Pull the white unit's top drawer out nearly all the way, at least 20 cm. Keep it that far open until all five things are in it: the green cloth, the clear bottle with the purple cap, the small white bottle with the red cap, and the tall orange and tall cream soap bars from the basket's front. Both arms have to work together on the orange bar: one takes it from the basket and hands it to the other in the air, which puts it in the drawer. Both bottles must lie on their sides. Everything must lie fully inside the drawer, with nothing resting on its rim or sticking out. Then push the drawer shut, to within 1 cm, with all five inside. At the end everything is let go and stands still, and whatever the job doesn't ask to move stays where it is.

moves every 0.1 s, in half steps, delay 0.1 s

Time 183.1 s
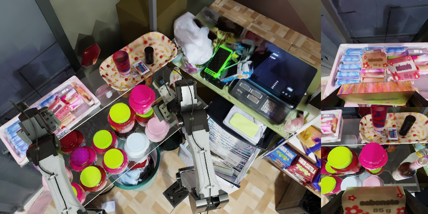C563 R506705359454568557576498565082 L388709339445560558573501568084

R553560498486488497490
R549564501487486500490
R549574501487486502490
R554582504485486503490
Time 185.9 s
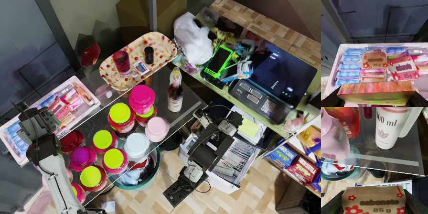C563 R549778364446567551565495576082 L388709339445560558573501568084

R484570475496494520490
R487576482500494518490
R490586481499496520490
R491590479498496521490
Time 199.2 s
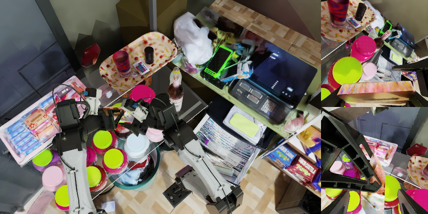C563 R469703343413538532532493594073 L463702347557551565581449469084

R494542506490502493500
R498540504492502494500
R501538503492502494500
R501538503492502494500
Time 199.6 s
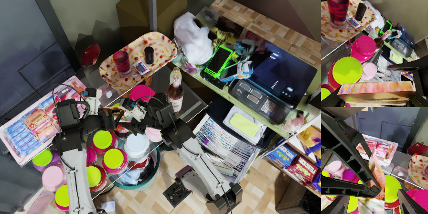C563 R468703343414538533533493594073 L463702347557551565581449469084

R499538502492502494460
R500538500492500494460
R502530501494500494460
R502516501496500498466
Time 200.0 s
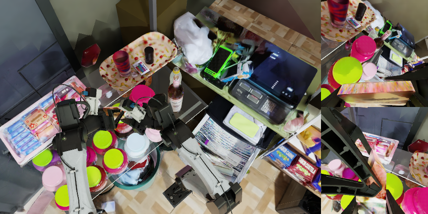C563 R468707343414540532532495594027 L463702347557551565581449469084

R502510501498500499474
R501508503498502499474
R502506501498502499474
R502506501
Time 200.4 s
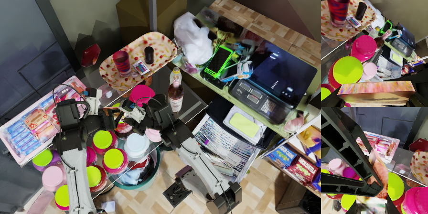C563 R468707343414540532533495594026 L463702347557552564581449470084

R502506501
R500506500
R500504500
R502504501
R502504501
hold
R500504500
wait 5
L501498498501500498514
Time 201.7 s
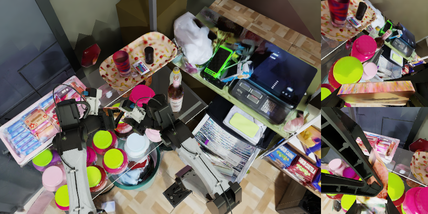C563 R468707343414540532533495594026 L463702347556552564581450470084

L501498498501500498509
L501498498501500498508
R498486499 L503502495
R498486499506498501490 L503502495
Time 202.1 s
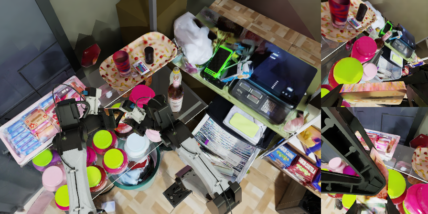C563 R468710343415542531534498594026 L462702348556551565581449470092

R498486499506498501490 L503502495
R498486499506498501490 L494494486
R498486499 L484486474
R498486499 L471472456501502503500
R497484501 L457454444506500506500
R498484499 L462448457513500509500
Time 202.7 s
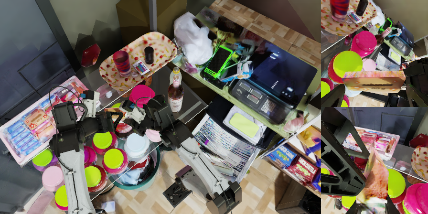C563 R469710344416543533535497594026 L460701341558553562579445473092

R512478495503496504490 L464456461518496521500
R525470491503496504490 L470474459518494530500
R550460483504496505490 L467492455516488538500
R568450479505496507490 L464514456515480544500
